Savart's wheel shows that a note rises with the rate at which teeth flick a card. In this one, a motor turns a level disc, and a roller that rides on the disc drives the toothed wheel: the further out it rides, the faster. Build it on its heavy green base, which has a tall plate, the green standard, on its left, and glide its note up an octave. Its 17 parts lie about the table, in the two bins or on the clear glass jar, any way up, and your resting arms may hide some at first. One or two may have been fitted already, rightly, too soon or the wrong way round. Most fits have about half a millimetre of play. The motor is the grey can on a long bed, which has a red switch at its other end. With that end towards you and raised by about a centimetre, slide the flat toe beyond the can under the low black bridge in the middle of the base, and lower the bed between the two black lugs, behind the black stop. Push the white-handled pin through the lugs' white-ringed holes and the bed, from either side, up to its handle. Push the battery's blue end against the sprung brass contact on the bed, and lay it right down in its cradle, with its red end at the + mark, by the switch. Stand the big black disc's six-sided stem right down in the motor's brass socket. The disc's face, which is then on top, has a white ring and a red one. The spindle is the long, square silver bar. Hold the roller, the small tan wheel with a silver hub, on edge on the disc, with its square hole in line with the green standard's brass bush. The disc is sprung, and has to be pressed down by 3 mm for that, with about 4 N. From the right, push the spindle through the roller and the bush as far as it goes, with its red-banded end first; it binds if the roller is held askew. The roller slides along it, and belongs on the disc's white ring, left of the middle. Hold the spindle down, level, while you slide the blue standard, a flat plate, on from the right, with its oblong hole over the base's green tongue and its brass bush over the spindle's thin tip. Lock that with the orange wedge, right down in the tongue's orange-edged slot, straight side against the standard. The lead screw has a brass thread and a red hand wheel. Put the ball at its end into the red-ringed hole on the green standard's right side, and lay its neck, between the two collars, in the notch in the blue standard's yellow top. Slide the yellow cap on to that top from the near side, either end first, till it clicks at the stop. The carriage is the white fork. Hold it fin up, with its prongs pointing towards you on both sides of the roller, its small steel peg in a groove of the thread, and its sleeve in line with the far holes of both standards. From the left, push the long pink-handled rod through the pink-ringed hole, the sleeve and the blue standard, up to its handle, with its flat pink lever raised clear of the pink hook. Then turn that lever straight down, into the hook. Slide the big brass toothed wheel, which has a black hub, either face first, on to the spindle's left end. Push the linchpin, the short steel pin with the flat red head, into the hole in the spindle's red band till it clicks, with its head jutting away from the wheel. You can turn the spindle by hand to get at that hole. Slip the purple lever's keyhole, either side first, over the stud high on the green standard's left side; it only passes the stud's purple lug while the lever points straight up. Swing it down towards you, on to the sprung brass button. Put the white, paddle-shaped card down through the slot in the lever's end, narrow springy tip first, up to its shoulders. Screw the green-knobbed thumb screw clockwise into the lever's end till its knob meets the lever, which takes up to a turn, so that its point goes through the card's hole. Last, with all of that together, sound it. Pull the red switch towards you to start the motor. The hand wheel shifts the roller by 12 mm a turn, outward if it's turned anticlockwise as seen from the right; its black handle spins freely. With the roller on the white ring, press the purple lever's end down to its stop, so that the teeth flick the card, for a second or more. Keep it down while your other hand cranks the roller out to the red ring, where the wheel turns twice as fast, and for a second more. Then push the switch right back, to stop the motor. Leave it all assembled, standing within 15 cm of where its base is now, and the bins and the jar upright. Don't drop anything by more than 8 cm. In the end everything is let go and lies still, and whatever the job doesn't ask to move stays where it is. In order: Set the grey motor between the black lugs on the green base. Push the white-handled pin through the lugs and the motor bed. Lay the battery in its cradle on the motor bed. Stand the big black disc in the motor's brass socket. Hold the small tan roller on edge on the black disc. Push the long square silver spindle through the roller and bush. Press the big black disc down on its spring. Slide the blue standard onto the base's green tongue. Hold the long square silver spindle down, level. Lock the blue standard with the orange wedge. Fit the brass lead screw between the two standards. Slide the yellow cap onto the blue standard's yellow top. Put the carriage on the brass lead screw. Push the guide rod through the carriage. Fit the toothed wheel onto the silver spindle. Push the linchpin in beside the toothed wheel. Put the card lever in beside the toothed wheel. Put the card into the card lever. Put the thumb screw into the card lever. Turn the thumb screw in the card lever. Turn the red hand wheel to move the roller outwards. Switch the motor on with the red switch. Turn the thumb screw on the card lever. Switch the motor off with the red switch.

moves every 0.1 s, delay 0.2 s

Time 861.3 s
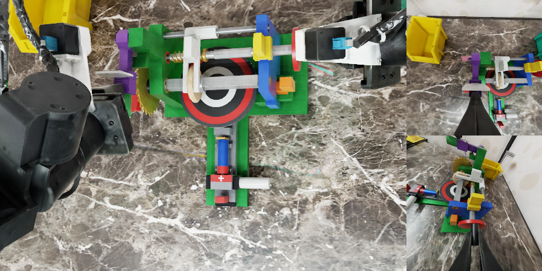C571 R487643286414547519506471596013 L426630275501582557600501498000

R501509489 L500507501
R500509491 L500507501
R500508495 L500507501
R500507498 L500507501
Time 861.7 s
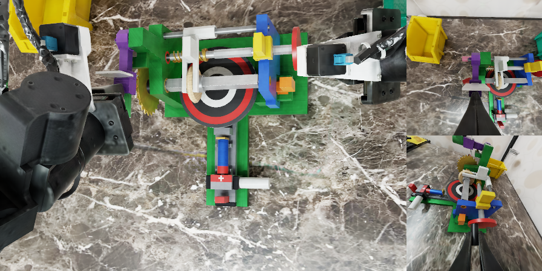C571 R487646282414547518506474596013 L426630275501582557600501498000

R500507500 L500507501
R500508501 L500507501
R500510503 L500507501
R500512505 L500507501
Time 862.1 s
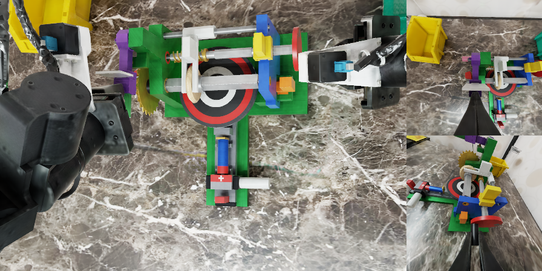C571 R487648281414547518506473596013 L426630275501582557600501498000

R500512505 L500507501
R500512507 L500507501
R500510508 L500507501
R500508508 L500507501
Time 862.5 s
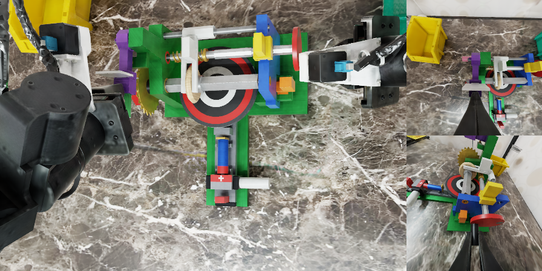C571 R487651282414547518506473596013 L426630275501582557600501498000

R499506510 L500507501
R499504511 L500507501
R500502510 L500507501
R500501507 L500507501
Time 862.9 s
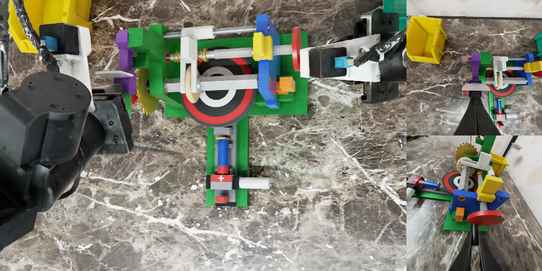C571 R487652284414547519506473596013 L426630275501582557600501498000

R499500503 L500507501
L500507501
L500507501
L500507501
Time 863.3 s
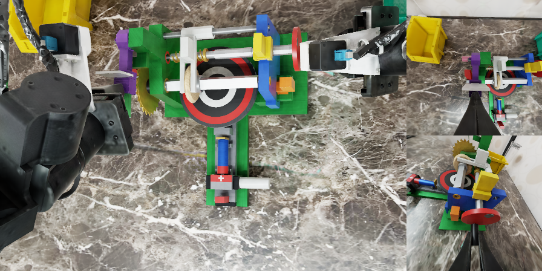C571 R487653286414548519506472596013 L426630275501582557600501498000

L500507501
L500507501
L500507501
L500507501
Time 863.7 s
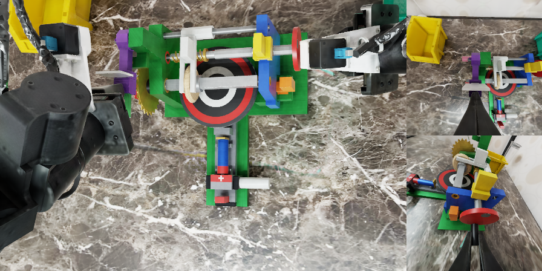C571 R487653286414548519506472596013 L426630275501582557600501498000

L500507501
L500507501
L500507501
L500507501
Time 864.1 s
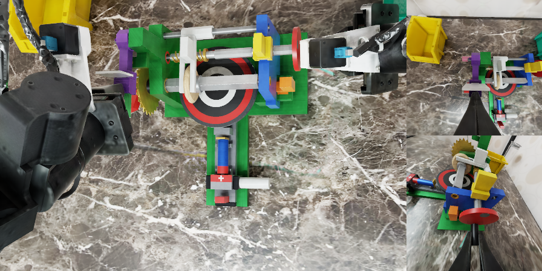C571 R487653286414548519506472596013 L426630275501582557600501498000

R500500504 L500507501
R499500508 L500507501
R499498510 L500507501
R500497509 L500507501
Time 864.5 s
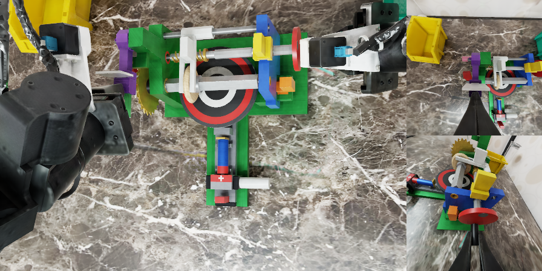C571 R487653287414548519506472596013 L426630275501582557600501498000

R500496506 L500507501
R500496505 L500507501
R500495504 L500507501
R501495503 L500507501
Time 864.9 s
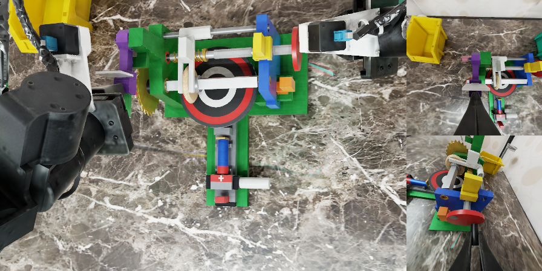C571 R487651291414547520506471595013 L426630275501582557600501498000

R501493502 L500507501
R501492501 L500507501
R500491500 L500507501
R500490499 L500507501
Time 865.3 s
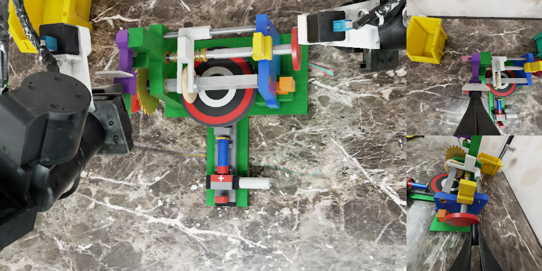C571 R487648292414547518505473596013 L426630275501582557600501498000

R501488497 L500507501
R501486495 L500507501
R501485492 L500507501
R501483490 L500507501
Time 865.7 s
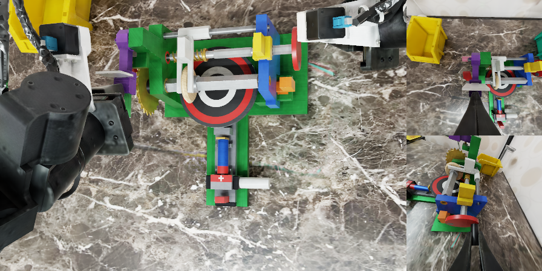C571 R487647292414548518505474596013 L426630275501582557600501498000

R501482486 L500507501
R501482483 L500507501
R501486481 L500507501
R501490480 L500507501
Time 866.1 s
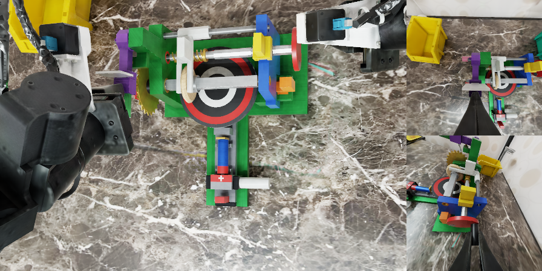C571 R487645291414547519506473596013 L426630275501582557600501498000

R501495481 L500507501
R501499480 L500507501
R501500484 L500507501
R501502486 L500507501
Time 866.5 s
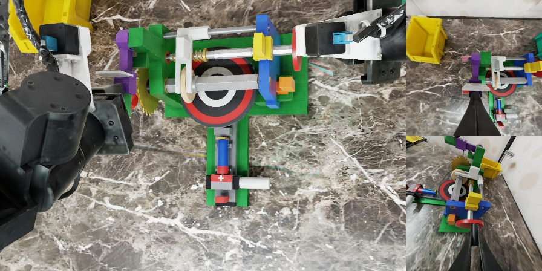C571 R487643287414547519506471596013 L426630275501582557600501498000

R500504487 L500507501
R500505486 L500507501
R500507486 L500507501
R500510487 L500507501
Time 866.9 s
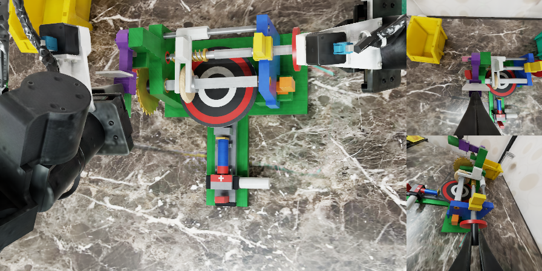C571 R487643285414546520506470595013 L426630275501582557600501498000

R500511489 L500507501
R500510490 L500507501
R500508492 L500507501
R500507494 L500507501
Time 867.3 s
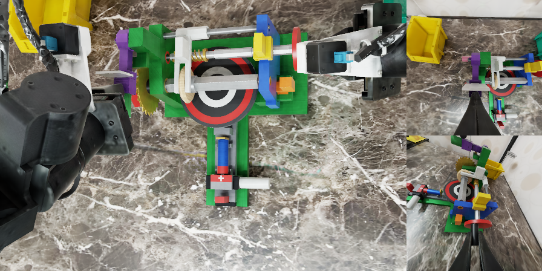C571 R487644283413546519506471596013 L426630275501582557600501498000

R500506494 L500507501
R500504496 L500507501
L500507501
R500497500 L500507501
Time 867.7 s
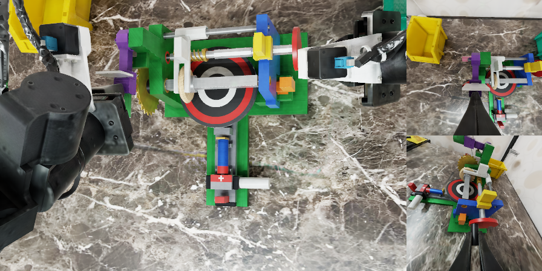C571 R487647281414547518506473596013 L426630275501582557600501498000

R500497500 L500507501
R500497500 L500507501
R500497500 L500507501
R500497500 L500507501
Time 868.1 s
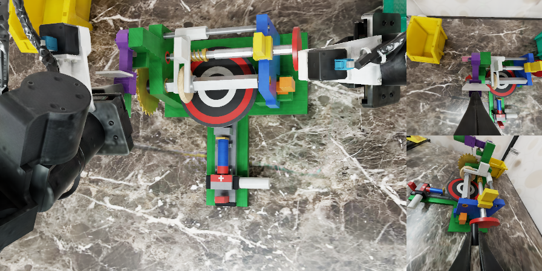C571 R487647281414547518506473596013 L426630275501582557600501498000

R500497500 L500507501
R500497500 L500507501
L500507501
L500507501
